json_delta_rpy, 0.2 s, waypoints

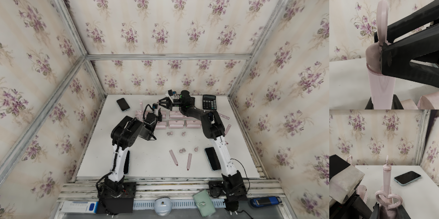R 511 73 169, 2 100 0, 100 -2 1, 21. L 507 83 104, 96 -26 -11, -26 -96 1, 19. Camera -133 56 875, 63 -2 -77, -2 -100 1

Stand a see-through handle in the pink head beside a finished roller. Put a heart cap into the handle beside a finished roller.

{"right": {"position": {"x": 1.6, "y": -0.8, "z": -2.7}, "rotation": {"roll": -0.2, "pitch": 0.1, "yaw": -0.7}, "grip": 0.16}, "left": {"grip": 0.15}}
